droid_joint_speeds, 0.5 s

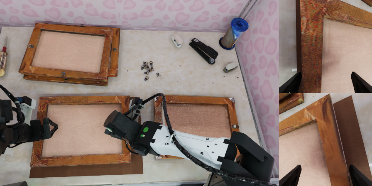R joints 59 96 55 -22 17 72, 238 -5 70, 47 22 -85, -21 -91 -36, 89. L joints 9 66 30 -34 24 -2, 233 269 65, 36 -36 -86, 3 -92 40, 91. Camera -8 11 863, 43 -10 -90, -4 -100 9

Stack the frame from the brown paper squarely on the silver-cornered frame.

[-0.11, -0.30, -0.04, -0.01, -0.13, -0.09, 0.06, -0.40, -0.18, 0.18, -0.02, -0.02, -0.39, 0.04]
